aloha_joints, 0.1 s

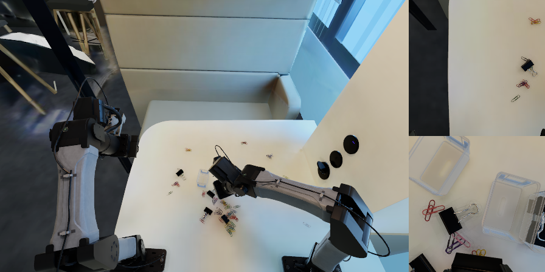R joints 57 101 75 -42 11 28, 252 10 110, 36 20 -91, 45 -89 -2, 34. L joints 13 77 98 -84 6 10, 276 357 316, 47 0 -88, 2 -100 1, 92. Camera -87 72 846, 63 2 -78, 5 -100 1
[0.233, 1.349, 1.719, -1.462, 0.110, 0.180, 1.00, 0.989, 1.766, 1.307, -0.731, 0.193, 0.487, 0.36]

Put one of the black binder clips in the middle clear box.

[0.233, 1.349, 1.719, -1.462, 0.110, 0.180, 1.00, 0.940, 1.718, 1.281, -0.640, 0.275, 0.481, 0.31]
